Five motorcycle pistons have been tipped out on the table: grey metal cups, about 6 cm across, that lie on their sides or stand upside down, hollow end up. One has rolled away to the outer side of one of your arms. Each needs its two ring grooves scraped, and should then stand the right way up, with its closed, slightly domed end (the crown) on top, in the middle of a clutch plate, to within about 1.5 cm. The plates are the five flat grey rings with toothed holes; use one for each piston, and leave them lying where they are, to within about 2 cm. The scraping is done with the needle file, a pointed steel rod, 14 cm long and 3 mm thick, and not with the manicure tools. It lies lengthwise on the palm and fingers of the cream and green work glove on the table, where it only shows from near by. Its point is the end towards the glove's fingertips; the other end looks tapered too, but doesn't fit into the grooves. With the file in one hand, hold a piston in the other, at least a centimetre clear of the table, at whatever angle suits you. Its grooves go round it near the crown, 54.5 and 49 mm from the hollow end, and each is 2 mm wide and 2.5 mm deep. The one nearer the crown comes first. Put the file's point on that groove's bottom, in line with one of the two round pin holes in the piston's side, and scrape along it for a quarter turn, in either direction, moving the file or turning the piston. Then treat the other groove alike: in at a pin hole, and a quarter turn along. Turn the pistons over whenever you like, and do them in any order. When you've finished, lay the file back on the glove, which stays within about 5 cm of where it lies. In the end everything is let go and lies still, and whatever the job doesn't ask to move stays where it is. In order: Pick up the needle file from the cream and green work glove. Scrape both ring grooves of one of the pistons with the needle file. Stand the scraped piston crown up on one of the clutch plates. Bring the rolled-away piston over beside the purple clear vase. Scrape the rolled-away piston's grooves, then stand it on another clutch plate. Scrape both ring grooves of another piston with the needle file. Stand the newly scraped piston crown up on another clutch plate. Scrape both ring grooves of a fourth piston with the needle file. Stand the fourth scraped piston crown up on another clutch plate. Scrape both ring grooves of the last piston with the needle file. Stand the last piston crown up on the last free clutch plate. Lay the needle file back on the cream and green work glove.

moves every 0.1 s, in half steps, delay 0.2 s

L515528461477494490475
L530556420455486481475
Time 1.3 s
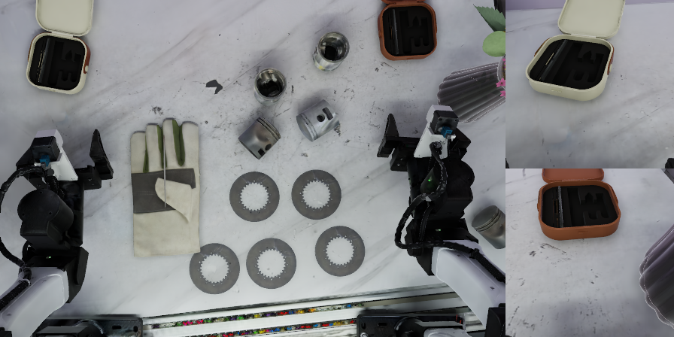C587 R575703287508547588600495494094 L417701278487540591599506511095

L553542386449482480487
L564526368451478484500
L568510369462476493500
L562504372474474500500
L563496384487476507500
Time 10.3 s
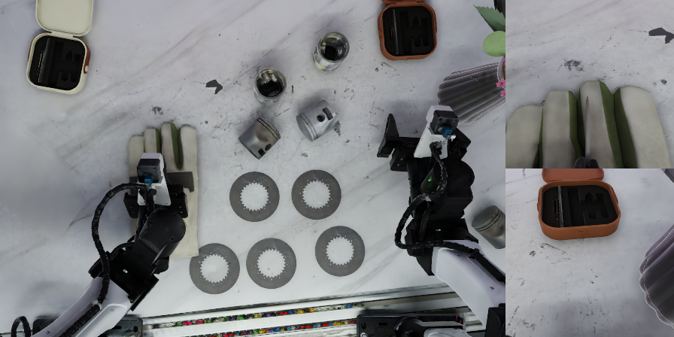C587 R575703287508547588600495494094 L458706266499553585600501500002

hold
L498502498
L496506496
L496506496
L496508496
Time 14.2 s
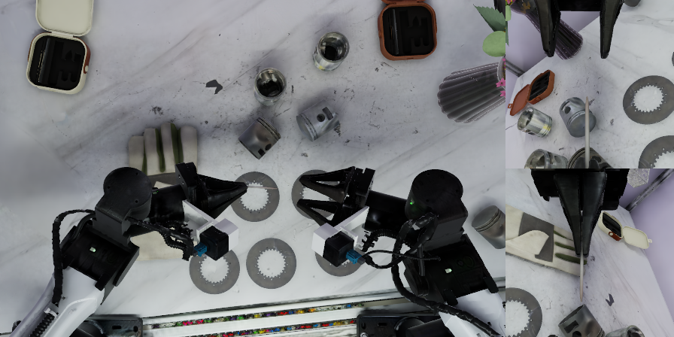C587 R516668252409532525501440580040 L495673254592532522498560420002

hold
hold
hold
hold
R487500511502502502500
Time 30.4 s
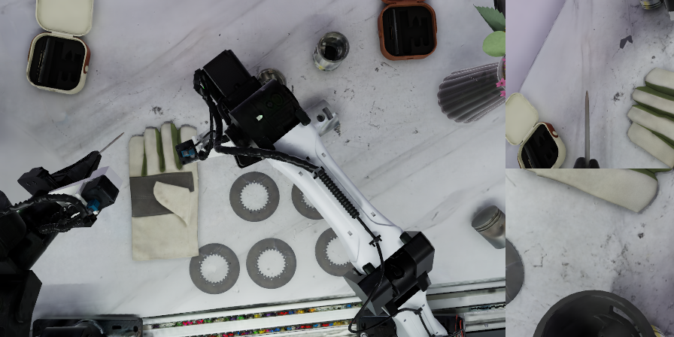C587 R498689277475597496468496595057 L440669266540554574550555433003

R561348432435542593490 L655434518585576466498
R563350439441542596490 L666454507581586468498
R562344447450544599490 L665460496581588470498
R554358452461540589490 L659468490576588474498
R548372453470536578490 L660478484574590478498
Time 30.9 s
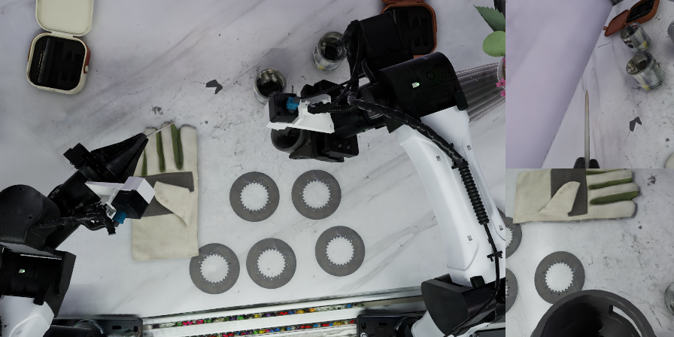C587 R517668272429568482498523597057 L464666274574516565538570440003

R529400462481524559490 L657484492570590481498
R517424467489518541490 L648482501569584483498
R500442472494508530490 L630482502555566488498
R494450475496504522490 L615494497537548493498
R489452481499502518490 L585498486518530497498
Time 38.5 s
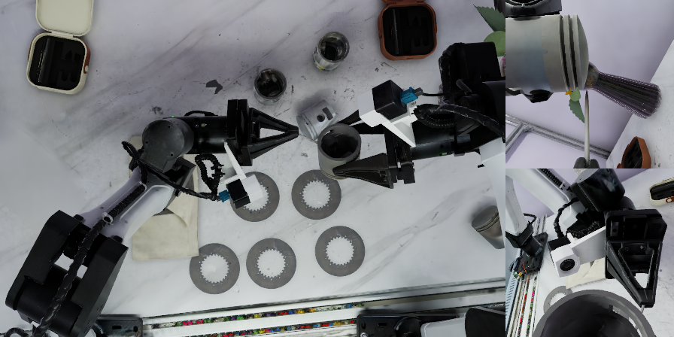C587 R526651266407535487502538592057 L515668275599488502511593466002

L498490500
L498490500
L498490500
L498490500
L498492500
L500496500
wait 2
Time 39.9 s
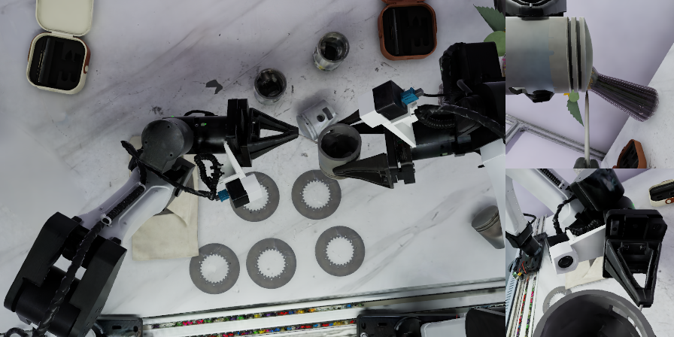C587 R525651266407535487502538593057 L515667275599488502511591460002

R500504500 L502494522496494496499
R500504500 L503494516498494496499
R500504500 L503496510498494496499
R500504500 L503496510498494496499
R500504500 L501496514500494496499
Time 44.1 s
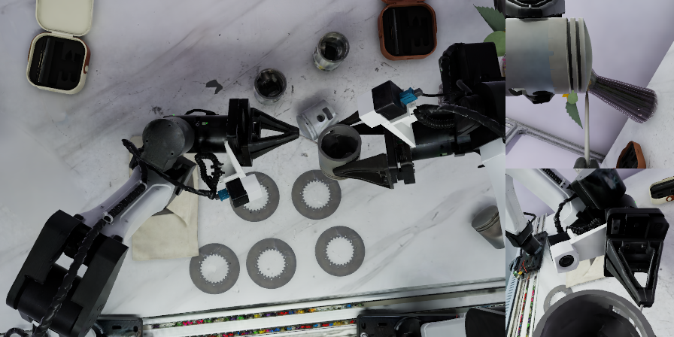C587 R526651266407536487502539592057 L515668275599489500510591459002

L500494502
L500492502
L498492502
L498492502
L500492502
L500494502
L500494502
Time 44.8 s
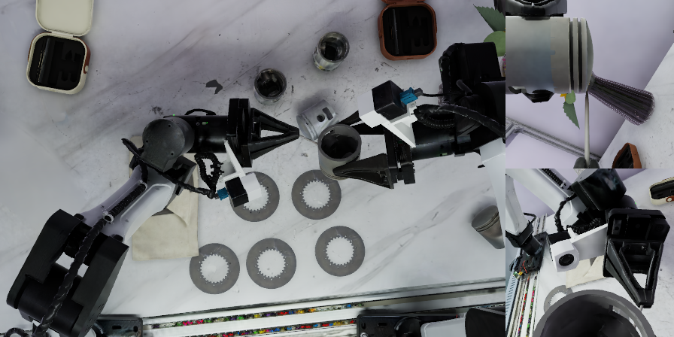C587 R526651266407535487502539592057 L515668275599488500511590459003

L498494502
L500494502
L500494502
L500496502
L500496502
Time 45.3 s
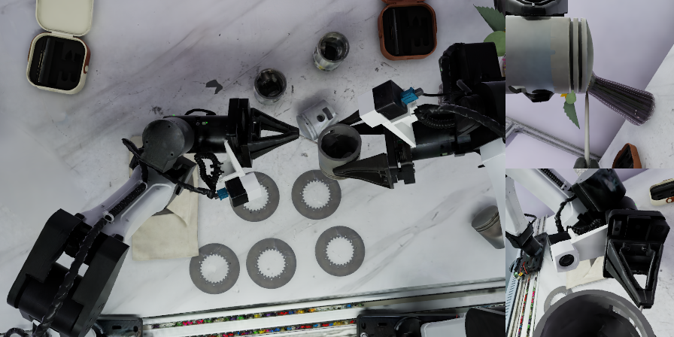C587 R526651266407535487502538592057 L515667275599488500511590458003

L500496502
L500496502
L500496502
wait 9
L499500512500496500499
L496500522500492498499
L498502526500490498499
L498502524500492498499
L496504520
L497510508
L498512502494502506499
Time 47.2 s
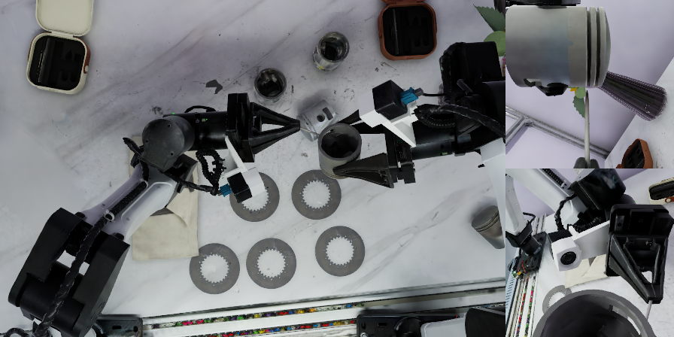C587 R526651266408536487502538593057 L515665278599484505516591462002

L498516494493504508499
L499518488493504508499
L499518488493504508499
L499516488494504506499
L499518488493506508499
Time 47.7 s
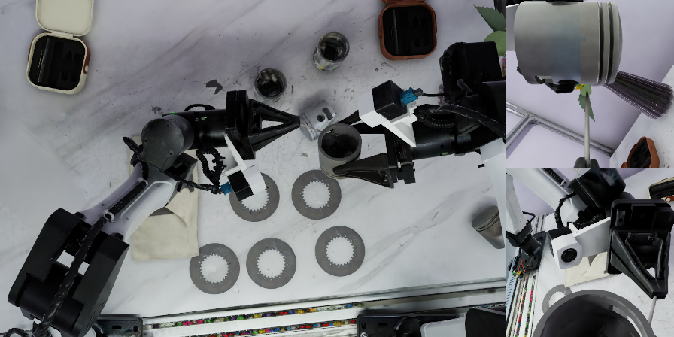C587 R526651266408536487502538593057 L515664279599484506517591462002

L499518486493506508499
L499518486493506508499
L499518486493506508499
L499514486496506506499
L499506488500506504499
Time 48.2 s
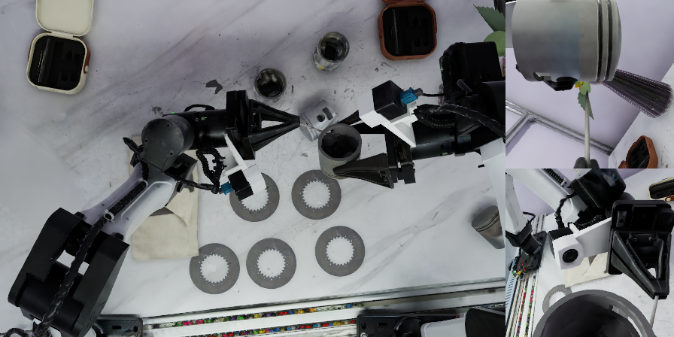C587 R526651266408536487502538593057 L515666279599485507516590460002

L501498490
L500496494
L500498498
L500500500
hold
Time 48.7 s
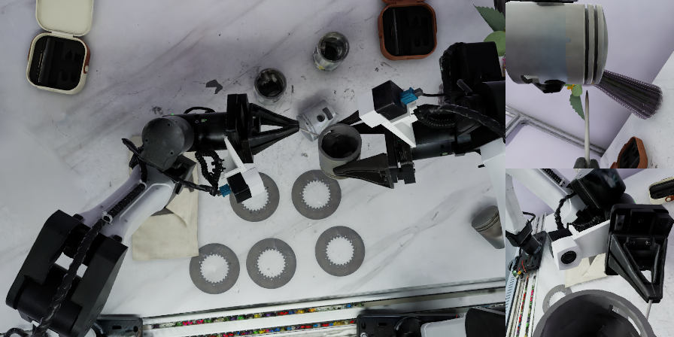C587 R526651266408536487502538592057 L515666277599487504513590459002

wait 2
L500500500506498500499
L500502500512498501499
L500502498506500500499
L500502494500504500499
L501502492494506502499
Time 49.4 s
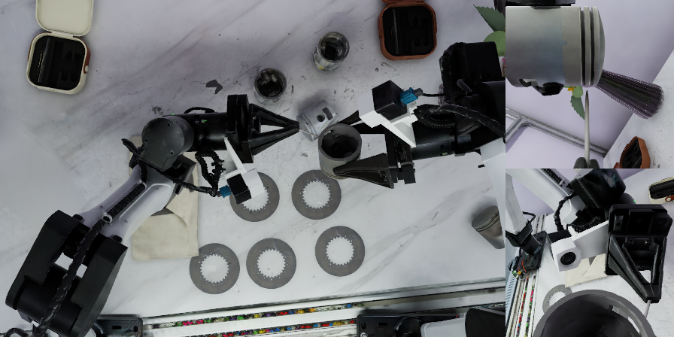C587 R526651266408536487502538592057 L515666277599487504513592462002

L501502490490508501498
L501502492500506500499
L500502494512502501499
L500502494514502501499
L500502494510502501498
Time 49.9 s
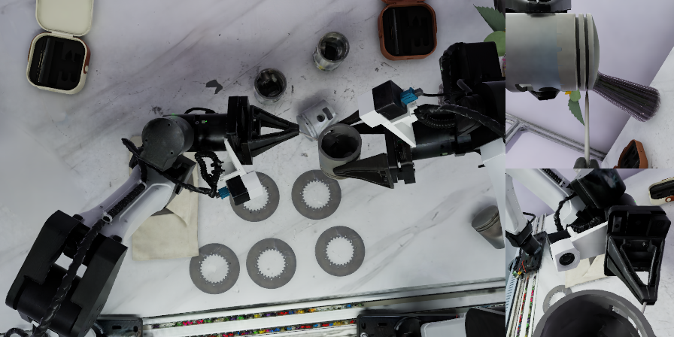C587 R526651266408536487502538592057 L515667276599488502512592462002

L500502494490504501498
L500502494470508500498
L500502498478504500498
L500500500490500499499
hold
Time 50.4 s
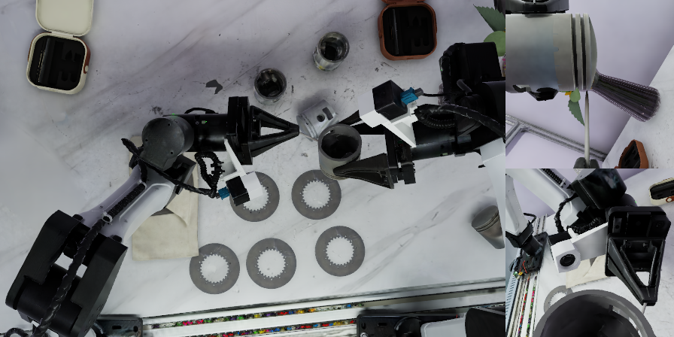C587 R526651266407535487502539592057 L515667276599488501511590459002

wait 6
L500498498476506500499
L498498496454510501499
L500498494458510501499
L500498494472508500499
L500498494494504500499
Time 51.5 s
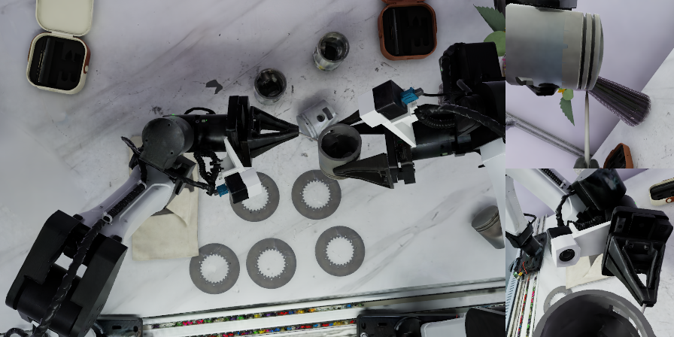C587 R526651266407535487502538592057 L515667275599488500510583446002

L500498496510502501499
L500498498512500499499
L500498502510498499499
L500498502508498499499
L500498502506498500499
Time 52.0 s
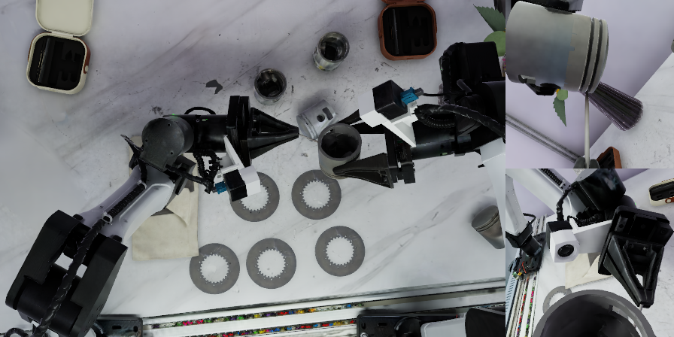C587 R526651266407535487502538592057 L515667275599488500510582444002

L500498502506498500499
hold
R500502504502502500490 L500494496524494498499
R499504508504502500490 L501488492542488495499
R499504510506506498490 L499488492536488497499
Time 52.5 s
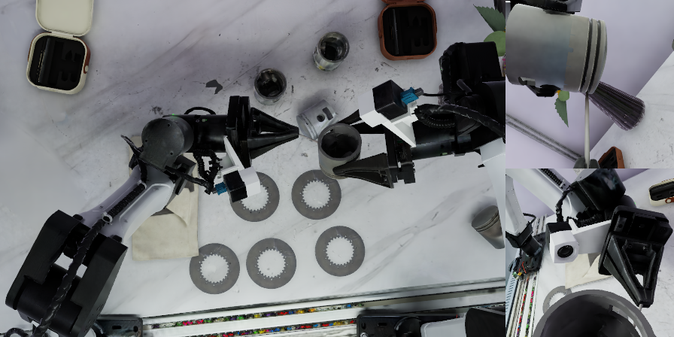C587 R526651266407535487502538592057 L515667275599488500510584447002

R501500514508508497490 L496486494524492498499
R501496514511516493490 L499484492514496497499
R503490516515522489490 L499478490512496499499
R505486516517530485490 L499476488510496499499
R506486521517534481490 L499476488508494499499
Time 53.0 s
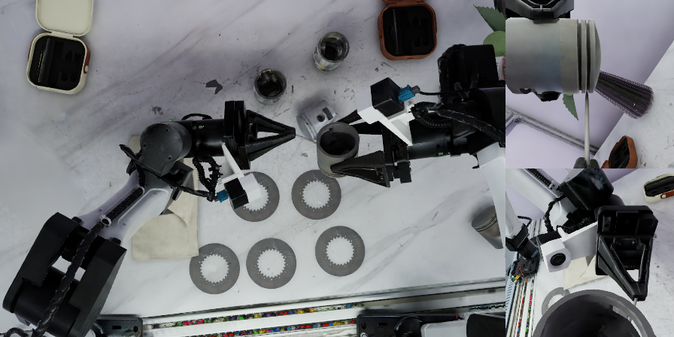C587 R525654267407536492508540591057 L514669275599489505512589457002

R506490525516538479490 L499482490504492500499
R506496527514540479490 L498488494502490500499
R504496526514542479490 L498490496502490502499
R506494529516542479490 L498488498502488500499
R508492529516544479490 L498486500502488500499
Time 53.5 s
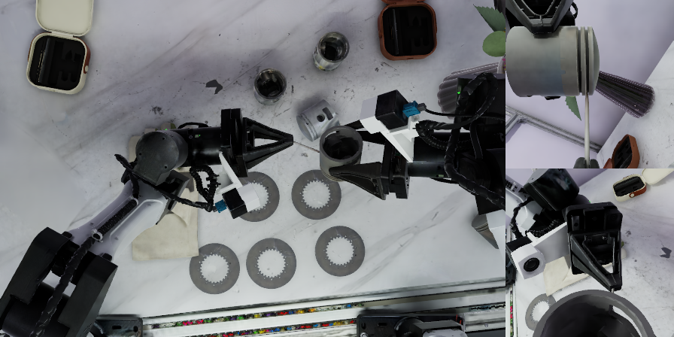C587 R526653266411544511528536589057 L513667272599490507512590458002

R508490531518544479490 L498484500502488500499
R510490531518546479490 L498484500504488500499
R512490531518546479490 L498482498504488500499
R514490531518548479490 L498482498504488500499
R516488531517548481490 L498480498504488500499
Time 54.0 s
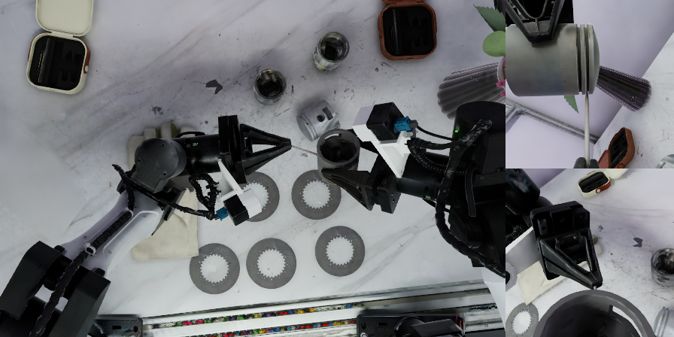C587 R525653265420552529549529582057 L512667270599493513512590457002

R518488533517550481490 L498478498504488498499
R520486534517550481490 L500478496506488498499
R522486534519550481490 L500476496506488498499
R524484532519550481490 L500474496506488498499
R524482532521550482490 L500472494508490499499
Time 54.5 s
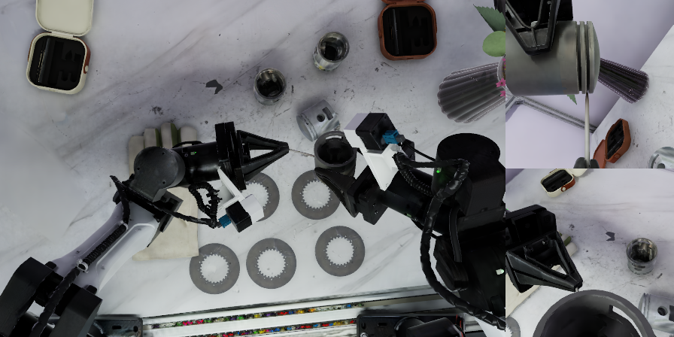C587 R525654265434559546567520571057 L511668269598496519512589456002

R524480532521552482490 L500470494508490499499
R526480532521552482490 L501470492508490499499
R528480532521554484490 L501470490508490497499
R530478530521554484490 L503468488508492497499
R530478528521552486490 L503466488510492497499
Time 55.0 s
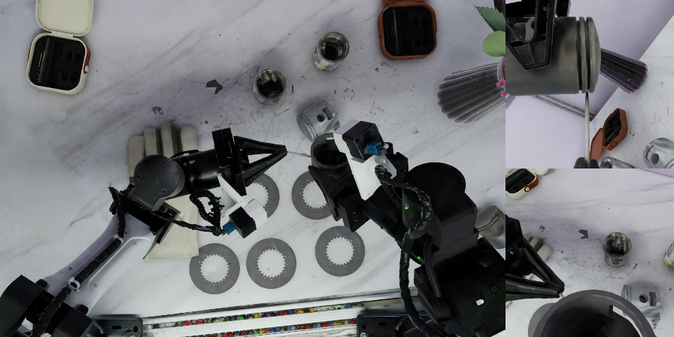C587 R524655265450563560581509558057 L510668268596500526512589455002

R528476528523548486490 L503462488510494497499
R526474528521544488490 L505462488512496495499
R524474526521538492490 L505462488512498495499
R520474526519532493490 L507462490513500493499
R520474526516526495490 L507462488513502493499
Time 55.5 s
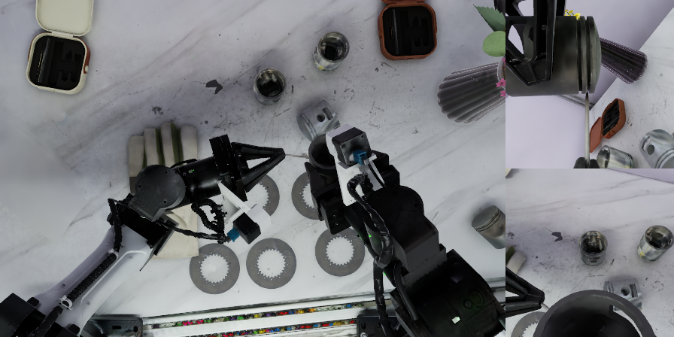C587 R524655266467564569590500543057 L510668267595503532512588455002

R518474525514520497490 L509462489513504491499
R520474526514518497490 L507462492513502493499
R520472524514516497490 L504464494513502493499
R520470522514516497490 L504464498511500493499
R520470522514516497490 L502466500511500493499
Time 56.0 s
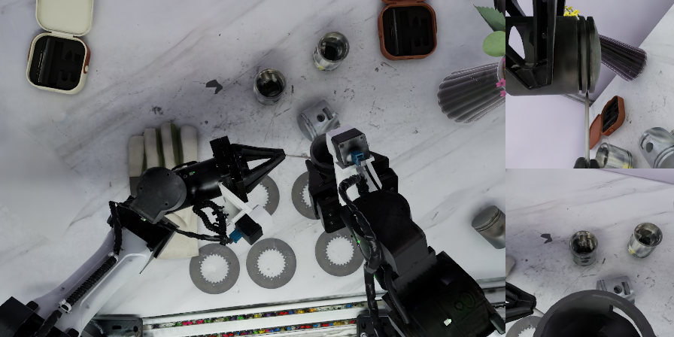C587 R525656266471564571592498539057 L510668267594504533512588455002

R520470522514516497490 L502468500511500493499
R518470521514516497490 L502466500511500493499
R518470521514514497490 L502466500511500493499
R518470521514514497490 L502466500511500493499
R516470521514514497490 L502466498511500493499
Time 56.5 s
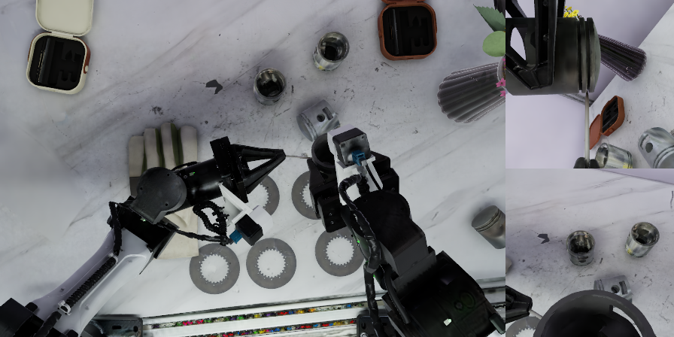C587 R525656266473564572593498538057 L510668267594504533512588455002

R515470519514512499490 L502466500511500493499
R511474517512510499490 L502470500511500493499
R507480513510506501490 L504478500508502495499
R501484508508504503490 L504486500504502496499
R498486506506500504490 L504500502
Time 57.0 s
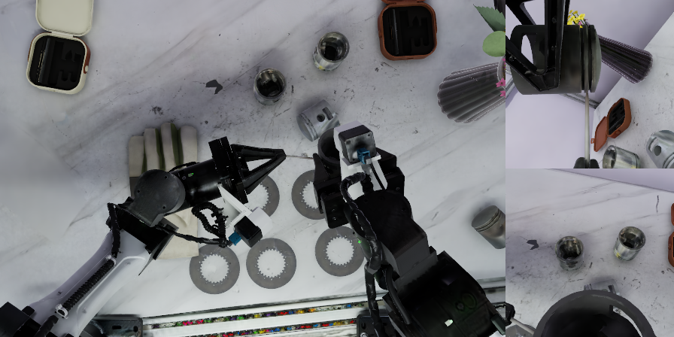C587 R528654268478562575594494532057 L510664266594500533515590459002

R496486504506500504490 L504508502
R494486504506498504490 L504512500
R494488504506500504490 L502514500
R494488502 L502514500
R496492500 L502514500
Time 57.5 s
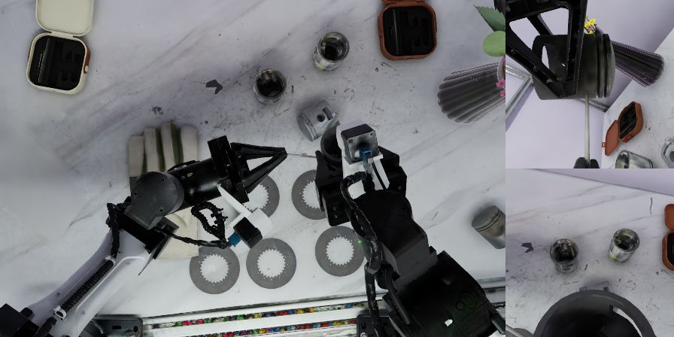C587 R528654269479561577595493531057 L510662267594498533516591461002

R496494498 L502514500
R496496498 L502512500
R496498496 L502510500
R496500496 L502508500
R498500496 L500508500
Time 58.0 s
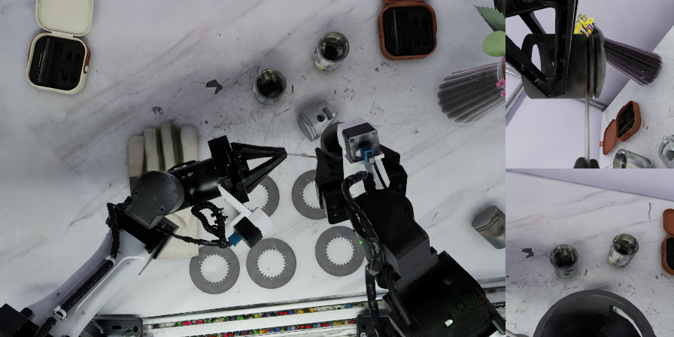C587 R528653269479559578595493531057 L510663267594499533515590460002

L500508500
L500508500
L500508500
L500508500
L500508500
L500506498
L500506500
L500504500
L500504500
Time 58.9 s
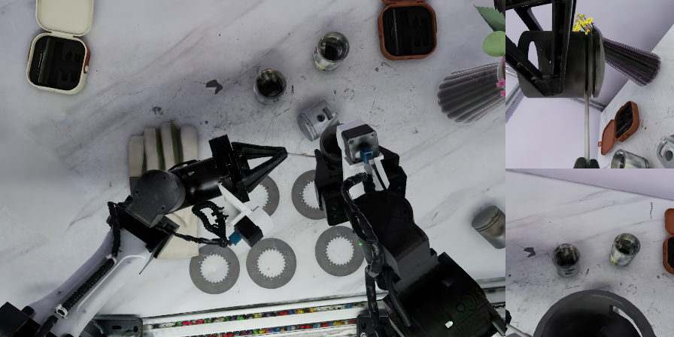C587 R528653269478560577595494531057 L510663267594499533515590459002

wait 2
L494504502
L488504503
L484506505
L482506505
L484506503
L488506503
R502504502 L490502501
R502508502 L490498501
R502508502 L490498503
